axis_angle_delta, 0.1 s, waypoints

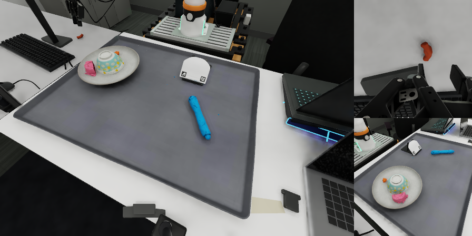R 335 -554 61, 36 -7 -93, 24 97 2, 42. Camera 900 303 421, -51 -22 -83, -42 91 2

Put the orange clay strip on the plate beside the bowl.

position: 0.2 -0.6 -0.4; rotation: -0.43 0.83 -0.36 1.1; gripper: 4.2
